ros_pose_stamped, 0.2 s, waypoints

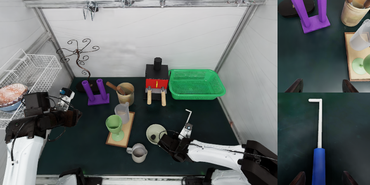R 226 -223 54, 69 -40 -61, -49 -87 2, 53. L 250 319 260, 66 -13 -74, -21 -98 -1, 56. Camera -78 14 792, 65 1 -76, 1 -100 -1
right_pose: {position: {x: 0.2258, y: -0.2230, z: 0.0535}, orientation: {x: 0.868, y: -0.224, z: 0.427, w: 0.120}}
right_gripper: {position: 0.0532}
left_pose: {position: {x: 0.2501, y: 0.3193, z: 0.2596}, orientation: {x: 0.927, y: -0.099, z: 0.359, w: 0.034}}
left_gripper: {position: 0.0560}

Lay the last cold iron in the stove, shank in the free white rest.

right_pose: {position: {x: 0.2008, y: -0.2346, z: 0.1002}, orientation: {x: 0.868, y: -0.228, z: 0.421, w: 0.130}}
right_gripper: {position: 0.0544}
left_pose: {position: {x: 0.2503, y: 0.3192, z: 0.2599}, orientation: {x: 0.927, y: -0.099, z: 0.360, w: 0.034}}
left_gripper: {position: 0.0559}
